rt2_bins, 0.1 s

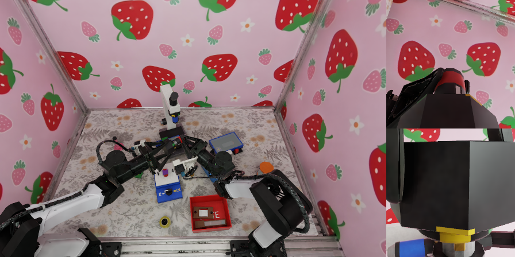R 334 -34 252, 66 73 21, -16 -14 98, 25. L 288 28 255, 58 -82 -1, 24 16 96, 56. Camera -141 -67 884, 64 -1 -77, -2 -100 -1

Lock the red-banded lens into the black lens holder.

0 127 129 128 128 128 128 255 128 128 128 128 128 128 215
